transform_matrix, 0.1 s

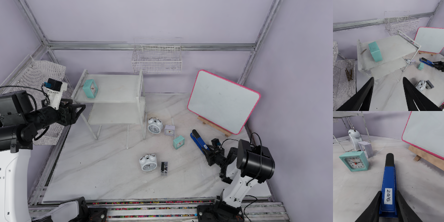R 311 -289 29, 80 48 -35, 50 -86 -3, 29. L 301 274 410, 82 -38 -42, -42 -91 0, 60. Camera -124 -47 879, 64 -3 -77, -2 -100 1
right matrix: 0.313 0.505 0.805 0.311 0.156 -0.863 0.481 -0.289 0.937 -0.025 -0.349 0.029; gripper: 0.029
left matrix: 0.382 -0.423 0.822 0.301 -0.181 -0.906 -0.383 0.274 0.906 -0.003 -0.423 0.410; gripper: 0.060

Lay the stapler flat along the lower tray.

right matrix: 0.244 0.516 0.821 0.322 0.187 -0.856 0.482 -0.288 0.952 0.036 -0.305 0.067; gripper: 0.000
left matrix: 0.383 -0.424 0.821 0.301 -0.181 -0.905 -0.384 0.274 0.906 -0.002 -0.423 0.410
